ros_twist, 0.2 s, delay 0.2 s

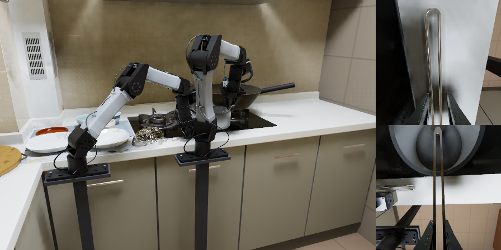R 179 -431 143, 19 1 -98, -3 -100 -2, 17. L 203 -236 14, -2 -16 -99, -100 1 2, 27. Camera -940 131 467, 90 -29 -32, -30 -95 0

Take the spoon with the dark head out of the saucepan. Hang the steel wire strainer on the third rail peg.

right_twist: {linear: {x: 0.000, y: 0.000, z: 0.000}, angular: {x: 0.00, y: 0.00, z: 0.00}}
right_gripper: {position: 0.000}
left_twist: {linear: {x: -0.001, y: -0.002, z: 0.000}, angular: {x: 0.00, y: 0.00, z: 0.00}}
left_gripper: {position: 0.028}
